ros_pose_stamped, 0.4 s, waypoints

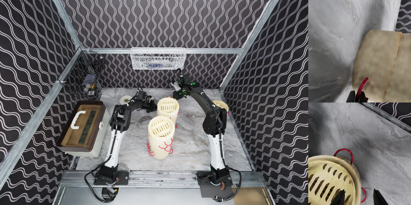R 545 -116 142, 46 27 -85, 52 -85 1, 38. L 502 21 25, 7 -88 -47, 7 -47 88, 7. Camera -115 57 895, 62 0 -79, 0 -100 0
right_pose: {position: {x: 0.5455, y: -0.1159, z: 0.1415}, orientation: {x: -0.924, y: -0.262, z: -0.269, w: 0.069}}
right_gripper: {position: 0.0376}
left_pose: {position: {x: 0.5018, y: 0.0207, z: 0.0247}, orientation: {x: 0.857, y: 0.049, z: 0.014, w: 0.513}}
left_gripper: {position: 0.0069}

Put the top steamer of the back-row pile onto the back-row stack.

right_pose: {position: {x: 0.5054, y: -0.2767, z: 0.1983}, orientation: {x: -0.949, y: -0.100, z: -0.300, w: 0.023}}
right_gripper: {position: 0.0396}
left_pose: {position: {x: 0.5019, y: 0.0207, z: 0.0248}, orientation: {x: 0.857, y: 0.049, z: 0.015, w: 0.513}}
left_gripper: {position: 0.0054}
